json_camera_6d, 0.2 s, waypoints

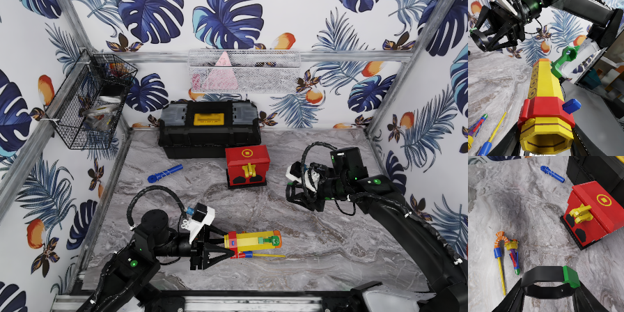R 175 107 767, -69 16 71, 36 -77 53, 48. L -15 221 644, 99 6 10, 7 42 -90, 48. Camera 900, 0 -63 -78
{"right": {"position": [0.175, 0.107, 0.767], "rotation": [-0.631, -0.613, -0.474, 0.356, -0.773, 0.526], "gripper": 0.048}, "left": {"position": [-0.015, 0.221, 0.644], "rotation": [0.093, -0.904, -0.417, 0.067, 0.424, -0.903], "gripper": 0.048}}

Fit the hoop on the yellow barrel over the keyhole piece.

{"right": {"position": [0.154, 0.118, 0.716], "rotation": [-0.543, -0.281, -0.791, 0.129, -0.959, 0.253], "gripper": 0.005}, "left": {"position": [-0.015, 0.222, 0.644], "rotation": [0.094, -0.904, -0.417, 0.067, 0.423, -0.904], "gripper": 0.038}}
